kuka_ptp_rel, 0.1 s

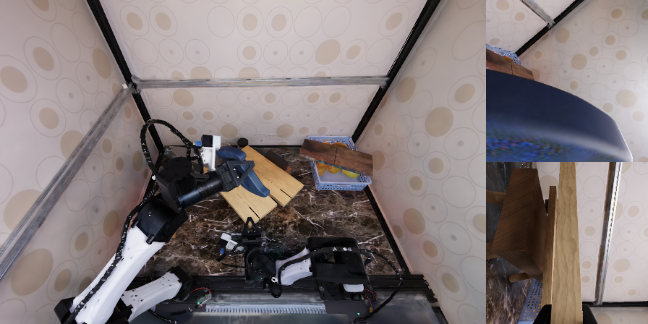R joints 86 114 47 79 83 -102, 191 51 177, 100 5 2, -2 0 100, 19. L joints -39 58 77 -22 20 -51, 215 63 478, 52 -85 -4, -50 -35 79, 28. Camera -121 74 891, 65 0 -76, -1 -100 -1

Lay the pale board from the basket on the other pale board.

R: PTP_REL {A1 0.01, A2 0.05, A3 -0.01, A4 -0.05, A5 0.02, A6 0.00}
R: GRIP(0.0)
L: GRIP(0.0)
